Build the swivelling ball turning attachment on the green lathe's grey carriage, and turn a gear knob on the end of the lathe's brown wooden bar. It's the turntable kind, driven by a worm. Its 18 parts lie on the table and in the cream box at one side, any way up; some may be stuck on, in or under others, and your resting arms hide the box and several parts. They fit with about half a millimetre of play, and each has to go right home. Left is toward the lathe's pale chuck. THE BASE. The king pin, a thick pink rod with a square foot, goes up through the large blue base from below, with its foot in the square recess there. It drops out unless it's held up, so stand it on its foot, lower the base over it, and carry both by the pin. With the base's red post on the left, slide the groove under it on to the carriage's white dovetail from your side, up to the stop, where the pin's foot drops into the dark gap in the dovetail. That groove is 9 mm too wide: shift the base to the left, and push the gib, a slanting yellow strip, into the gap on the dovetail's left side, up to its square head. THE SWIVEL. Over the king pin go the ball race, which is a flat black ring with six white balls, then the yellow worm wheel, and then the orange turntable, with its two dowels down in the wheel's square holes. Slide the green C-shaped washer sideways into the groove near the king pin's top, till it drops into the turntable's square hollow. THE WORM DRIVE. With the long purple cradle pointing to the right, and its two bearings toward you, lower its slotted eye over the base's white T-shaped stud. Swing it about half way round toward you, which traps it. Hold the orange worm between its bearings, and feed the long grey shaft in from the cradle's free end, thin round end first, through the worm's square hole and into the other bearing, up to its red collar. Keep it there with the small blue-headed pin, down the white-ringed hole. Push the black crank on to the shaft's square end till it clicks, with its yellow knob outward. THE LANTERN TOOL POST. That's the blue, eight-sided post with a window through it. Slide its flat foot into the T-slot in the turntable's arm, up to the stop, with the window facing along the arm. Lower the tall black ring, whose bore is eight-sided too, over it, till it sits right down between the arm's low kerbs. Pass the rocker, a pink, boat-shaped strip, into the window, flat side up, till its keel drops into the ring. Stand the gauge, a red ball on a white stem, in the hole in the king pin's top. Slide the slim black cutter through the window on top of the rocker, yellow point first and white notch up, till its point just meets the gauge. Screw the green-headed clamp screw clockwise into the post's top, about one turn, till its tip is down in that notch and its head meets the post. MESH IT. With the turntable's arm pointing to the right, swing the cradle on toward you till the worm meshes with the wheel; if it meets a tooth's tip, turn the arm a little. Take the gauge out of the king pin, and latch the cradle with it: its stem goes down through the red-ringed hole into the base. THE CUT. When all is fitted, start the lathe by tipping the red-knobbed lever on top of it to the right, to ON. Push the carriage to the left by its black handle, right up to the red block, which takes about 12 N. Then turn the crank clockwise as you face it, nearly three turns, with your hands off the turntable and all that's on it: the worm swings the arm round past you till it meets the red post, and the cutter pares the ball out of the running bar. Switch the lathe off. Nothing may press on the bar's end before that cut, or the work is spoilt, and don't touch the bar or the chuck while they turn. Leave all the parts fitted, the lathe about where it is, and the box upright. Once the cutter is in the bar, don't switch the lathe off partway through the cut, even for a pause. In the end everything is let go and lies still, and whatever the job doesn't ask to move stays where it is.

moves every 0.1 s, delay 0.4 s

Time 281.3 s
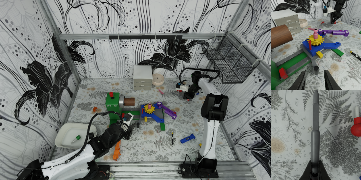C550 R597709404483598512551499586014 L496680337560535572577501436031

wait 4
R499502499
hold
hold
R498488490502500497490
R497474482505500493490
R496457466510500488490
R495443460515500484490
R494444451518501481490
R496452448520502480490
R498468443519504480490
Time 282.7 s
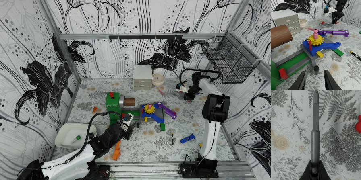C550 R597706399485598512551498586014 L496680337560535572577501436031

R500478441519505481490
R500487440520507483490
R501492439522508484490
R503501444523509486490
R505506449524509489490
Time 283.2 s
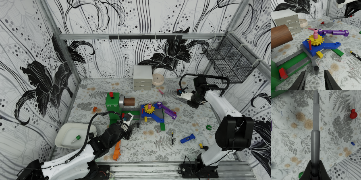C550 R592686376501595530546473584014 L496680337560535572577501436031

R509511463522510492490
R511513473520511494490
R512510486517511496490
R511508493515510497490
R511506499513509498490
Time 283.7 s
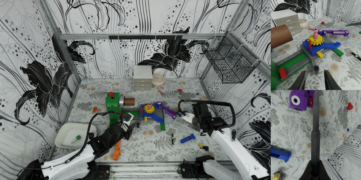C550 R588685345515584553540446574014 L496680337560535572577501436031

R509506501511507498490
R507507503509506498490
R505507505508506498490
R504508507507505499490
R504508508506505499490
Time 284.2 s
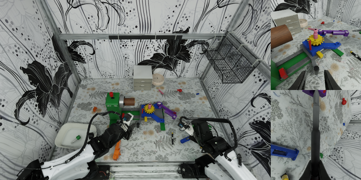C550 R590692333521571567542432560014 L496680337560535572577501436031

R504502509506505499490
R504497509506505499490
R504494509506504499490
R504495508505504499490
R504496507505504498490
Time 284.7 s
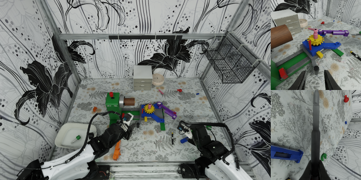C550 R591698332522570568542430558014 L496680337560535572577501436031

R504496507504504498490
R504497505503503498490
R502497504502502499490
R501498502
hold
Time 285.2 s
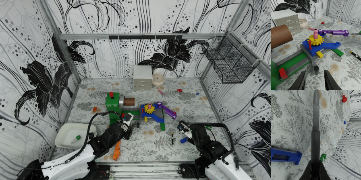C550 R591698333523568570543429555014 L496680337560535572577501436031

hold
hold
hold
R498502501
R495504503498500500490
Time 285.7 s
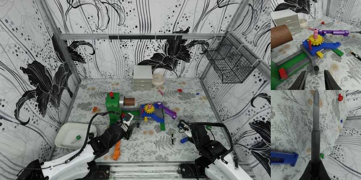C550 R592697334525566571544427552014 L496680337560535572577501436031

R496503503
R495502504
R495499506501501502490
R495498506
R497498504
R498495503
R498495502
